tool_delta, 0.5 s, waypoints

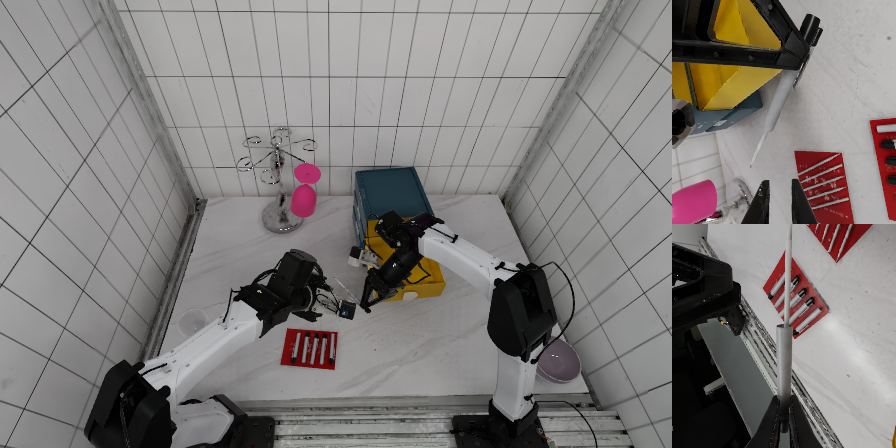R 77 743 377, -57 72 -39, 54 69 48, 9. L -15 735 400, 50 72 48, -22 64 -74, 14. Camera 906, 0 77 64, 100 -1 0

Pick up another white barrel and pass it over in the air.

R509526463461520519491 L466555506474475411501
